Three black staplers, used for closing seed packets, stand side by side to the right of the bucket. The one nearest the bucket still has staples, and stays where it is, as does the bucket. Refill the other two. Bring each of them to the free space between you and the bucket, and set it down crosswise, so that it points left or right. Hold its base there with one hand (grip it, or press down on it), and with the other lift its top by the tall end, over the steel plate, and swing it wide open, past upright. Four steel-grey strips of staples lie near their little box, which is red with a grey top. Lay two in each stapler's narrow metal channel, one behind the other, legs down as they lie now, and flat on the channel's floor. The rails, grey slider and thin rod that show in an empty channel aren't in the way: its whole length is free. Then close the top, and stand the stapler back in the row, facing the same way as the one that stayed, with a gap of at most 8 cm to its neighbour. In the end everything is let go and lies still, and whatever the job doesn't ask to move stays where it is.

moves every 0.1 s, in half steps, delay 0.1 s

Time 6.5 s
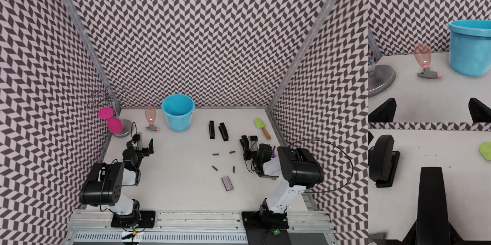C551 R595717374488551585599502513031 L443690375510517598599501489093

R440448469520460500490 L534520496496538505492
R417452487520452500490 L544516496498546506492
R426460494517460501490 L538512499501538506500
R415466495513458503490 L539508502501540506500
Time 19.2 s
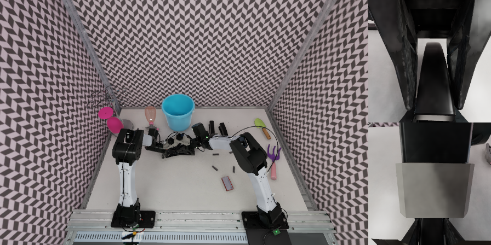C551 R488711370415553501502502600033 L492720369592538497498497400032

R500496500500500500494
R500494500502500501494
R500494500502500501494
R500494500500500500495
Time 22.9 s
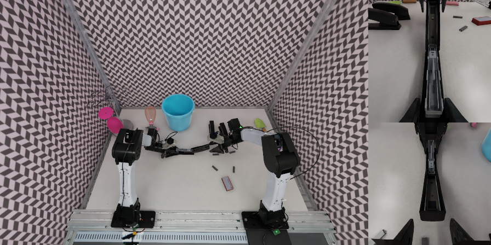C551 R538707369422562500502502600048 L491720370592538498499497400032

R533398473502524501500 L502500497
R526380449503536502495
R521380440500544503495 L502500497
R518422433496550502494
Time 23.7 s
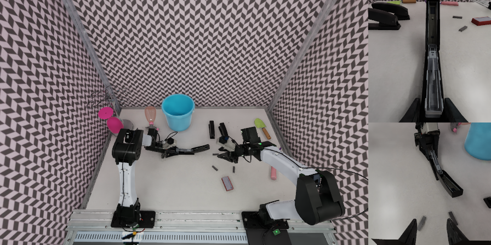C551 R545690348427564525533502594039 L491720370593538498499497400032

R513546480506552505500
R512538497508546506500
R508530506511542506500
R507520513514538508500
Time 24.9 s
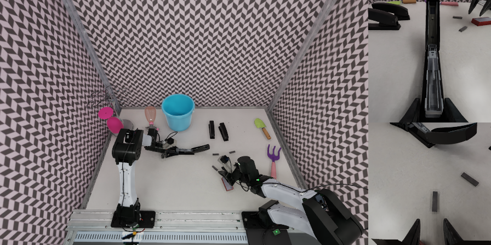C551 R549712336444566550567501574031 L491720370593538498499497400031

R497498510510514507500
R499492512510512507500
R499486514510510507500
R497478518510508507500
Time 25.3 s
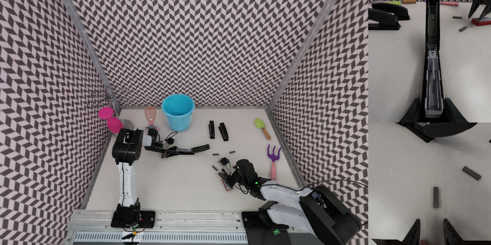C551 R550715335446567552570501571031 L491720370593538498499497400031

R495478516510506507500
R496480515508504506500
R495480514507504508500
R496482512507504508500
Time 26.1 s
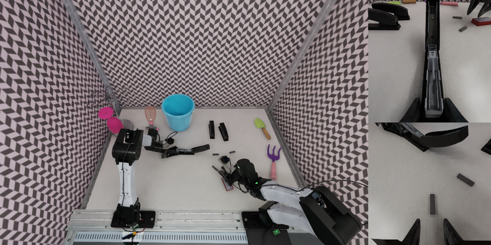C551 R549712337446563556572500570031 L491720370593538498499497400031

hold
R502502497
R502504497
R501504498
R501504498
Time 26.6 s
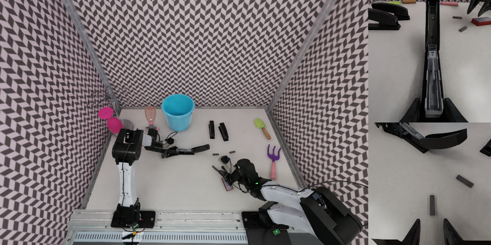C551 R549712338445562556572500570031 L491720370593538498499497400031

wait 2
R500504497
R491514508
R484524518
R482520524
R478504531506502505500
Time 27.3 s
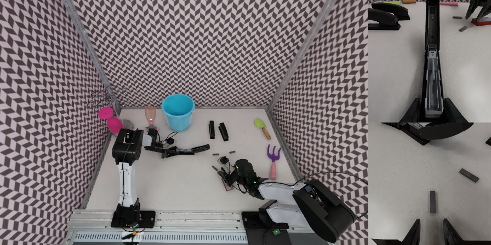C551 R549717337447566553572502570031 L491720370593538498499497400031

R472484539514502508500
R474488538512502507500
R476488535511502506500
R482486529510502507500
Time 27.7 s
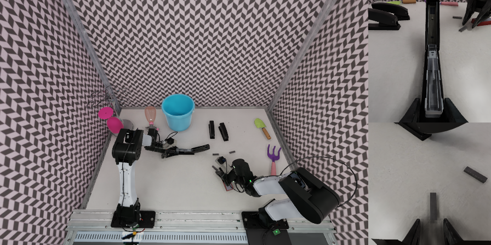C551 R547720339447566553572501570031 L491720370593538498499497400031

R485490523508502506500
R488496519506502505500
R489500517506502505500
R492502514
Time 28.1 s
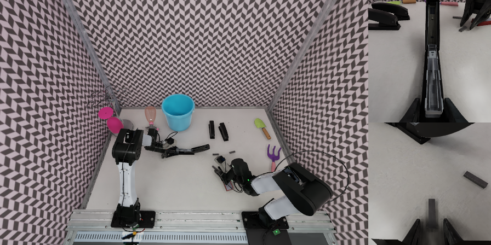C551 R546720341446564555572500570031 L491720370593538498499497400031

R494502508
R496502505
hold
hold
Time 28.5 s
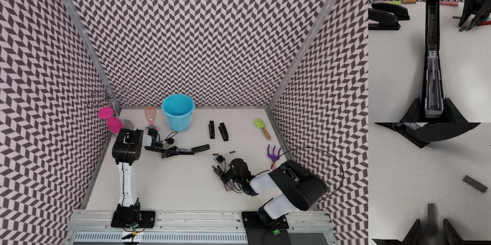C551 R545720343445562556572500570031 L491720370593538498499497400031

hold
hold
hold
hold
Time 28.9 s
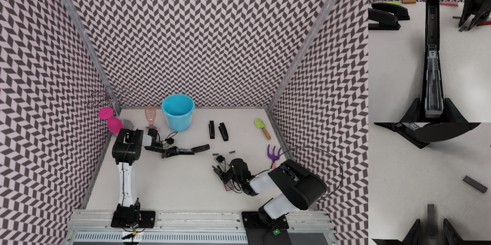C551 R545720343445562556572500569031 L491720370593538498499497400031

hold
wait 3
R501504498498500499490
R501506498498500499490
R501506498498500499481
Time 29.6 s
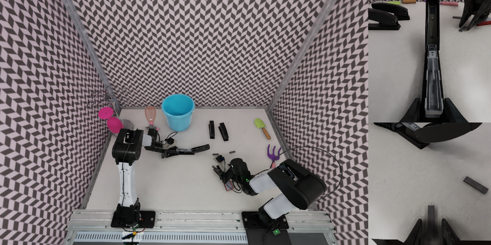C551 R545720343445562556572501569024 L491720370593538498499497400031

R503506500498502499486
R504506498498502499494
R505506496
R507506498
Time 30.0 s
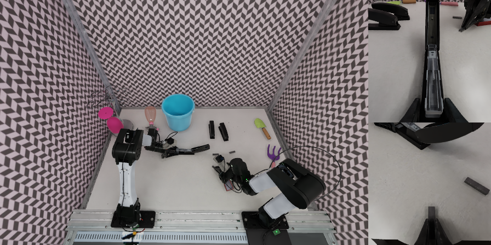C551 R544720343445562556572501569009 L491720370593538498499497400031

R505506496
R504480498
R503454500
R481430511498488496500
R452412526501474498500
R432424533500462497500
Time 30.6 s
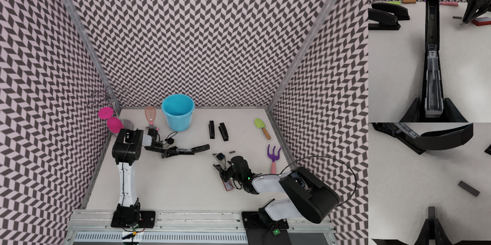C551 R544714345446563556572500569009 L491720370593538498499497400031

R426442524495456496500
R437464510494456495500
R433472509494456495500
R427468512496454499500
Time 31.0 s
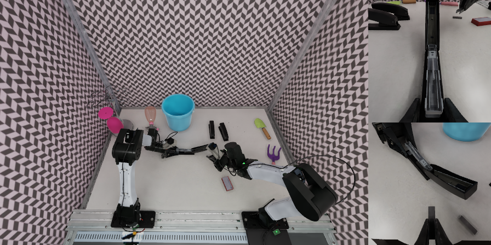C551 R534705352440565547561499579009 L491720370593538498499497400031

R424462517499454502500
R420458522500454503500
R417462522500454503500
R416466521500454503500
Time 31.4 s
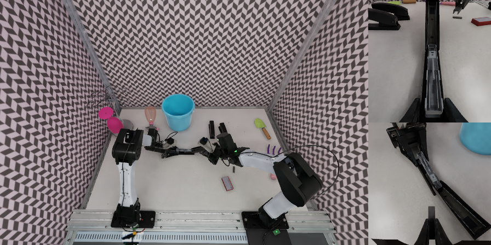C551 R524702358435568535547500588009 L491720370593538498499497400031

R415472523500452503500
R414476520499450502500
R425478516498454503500
R430486509498456503500
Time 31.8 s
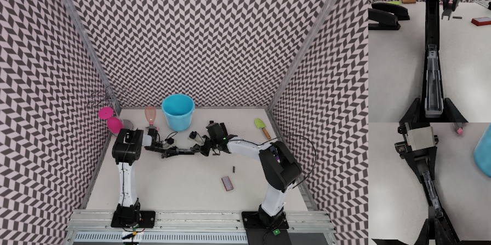C551 R512700366432570522530499595009 L491720370593538498499497400031

R439492504496456505500
R442496503496460505500
R458492496498468506500
R469496488498474506500
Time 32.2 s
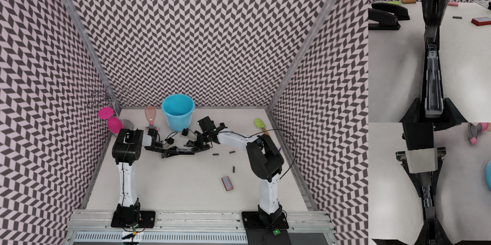C551 R503702371430571510515500599009 L491720370593538498499497400031

R473498487498478509500
R470502492498482509500
R473498492500484510500
R476494492500486510500
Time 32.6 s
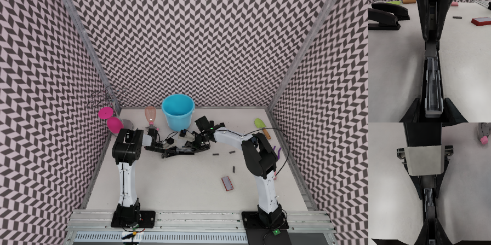C551 R501705371431572505509502600009 L491720370593538498499497400031

R478490493501488511500
R478490496503490512500
R478494496503490512500
R480496497503490512500
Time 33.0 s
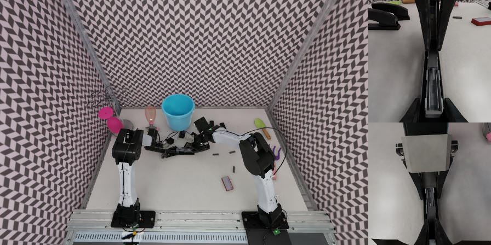C551 R500707370431573504508502600009 L491720370593538498499497400031

R481494495501490511500
R482492494501490511500
R483488492501490511500
R482484494503490512500
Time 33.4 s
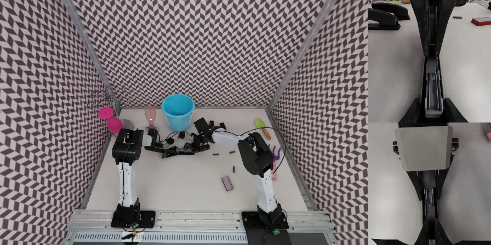C551 R500709371431573504507502600009 L491720370593538498499497400031

R483484492501490511500
R483484492501490511500
R486486492500492510500
R490488497501494508500
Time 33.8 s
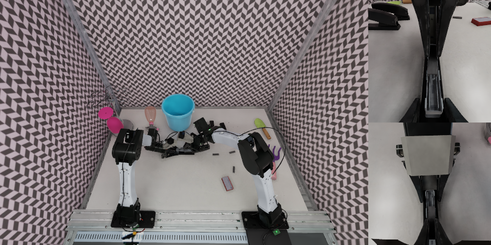C551 R499708370430571502505502600009 L491720370593538498499497400031

R494492498
R497496500
hold
hold
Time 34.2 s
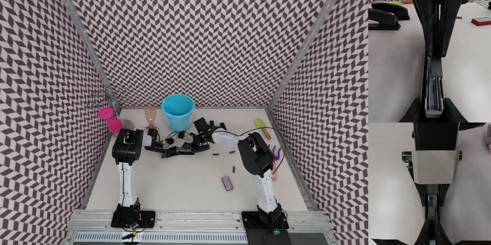C551 R497707370427569501503502600009 L491720370593538498499497400031

hold
R499504502
R494506501
R492508501
R489510501
R490510503
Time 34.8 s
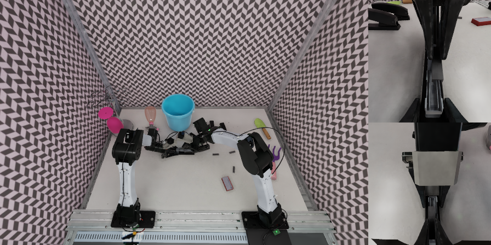C551 R497707369427568500502502600009 L491720370593538498499497400031

R491506505
R491500508
R491498508
R493496510
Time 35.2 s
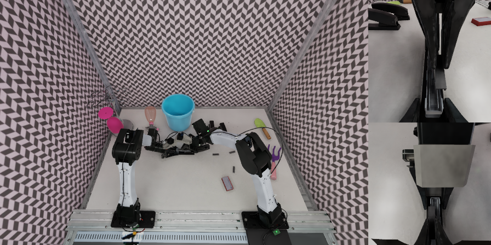C551 R496709369427569500501502600009 L491720370593538498499497400031

R494498508
R496498509
R498498509
R498498509
R498496509
R498498506
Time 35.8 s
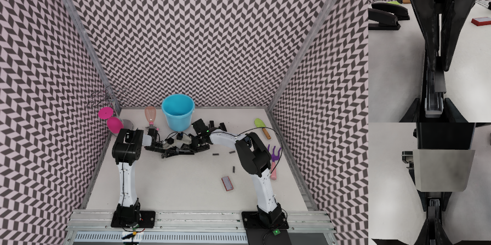C551 R495709369427568500501502600009 L491720370593538498499497400031

R499500504
R500502503
R502502504
hold
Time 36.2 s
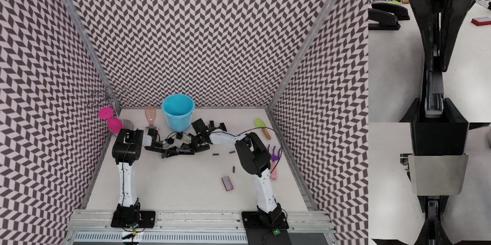C551 R495709370427568501503502600009 L491720370593538498499497400031

hold
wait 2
R501506498
R501508498498500499500
R502512497
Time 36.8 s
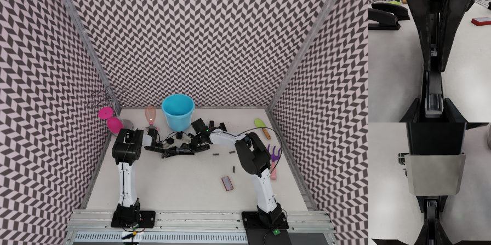C551 R495709370427569501503501600009 L491720370593538498499497400031

R502514497497500498500
R501512498
R501510498
R503508500
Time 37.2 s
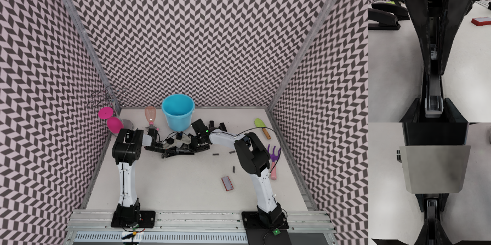C551 R495710370428569501503502600009 L491720370593538498499497400031

R503506500
hold
hold
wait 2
R502502501498500499511
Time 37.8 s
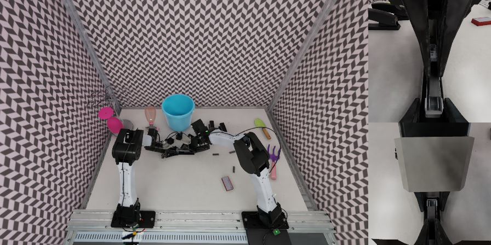C551 R495711370428570501503502600009 L491720370593538498499497400031

R502502501498500499511
R503500500498500499507
hold
hold
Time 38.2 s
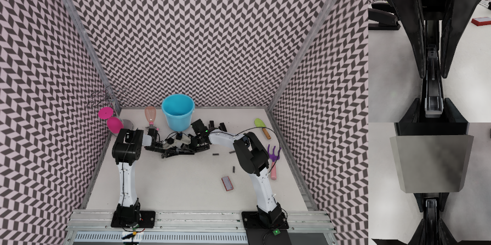C551 R495711370428570500503503600019 L491720370593538498499497400031

hold
R501486498500500500506
R500474500502500501506
R510452493502498501509
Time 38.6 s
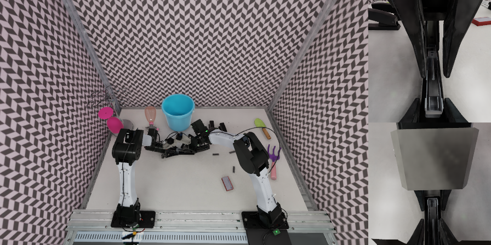C551 R495712370429570499503504600023 L491720370593538498499497400031

R521428489504498501506
R544420476504496501500
R561414466507494500500
R576430457506492499500
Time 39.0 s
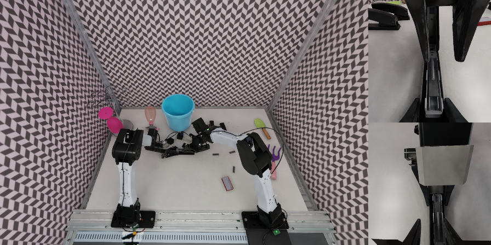C551 R498706368430571499503505600030 L491720370593538498499497400031

R581452451502490497500
R581466446501488496500
R581468444500488497500
R585468449501488498500
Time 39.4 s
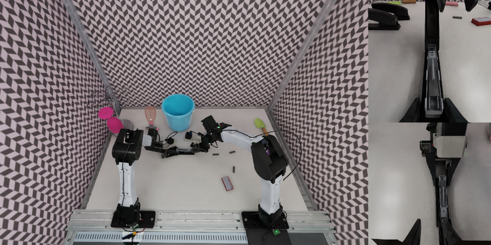C551 R511700363432574499501503600030 L491720370593538498499497400031

R588470454503488500500
R587474459503486500500
R591484464501486498500
R588490467500484500500
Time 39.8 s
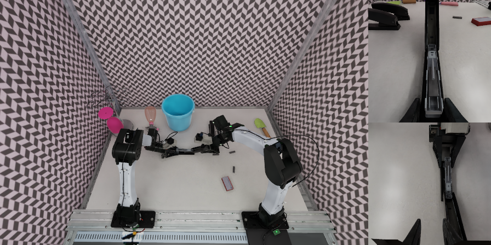C551 R525697359434575498499502600030 L491720370593538498499497400031

R590494468500484500500
R589498470498484499500
R588500471500484500500
R583500473500484500500
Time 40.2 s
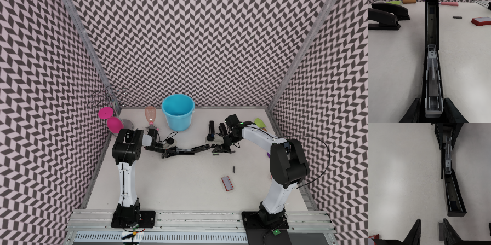C551 R540698360437577497496501600030 L491720370593538498499497400031

R581506479500484500500
R578512487497482500500
R576520493497482500500
R572528505496484499500
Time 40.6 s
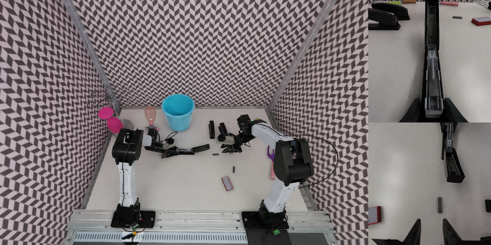C551 R555699361438578496492500600030 L491720370593538498499497400031

R570532508497484498500
R569534512497484498500
R566534513498486496500
R558532507495486496500
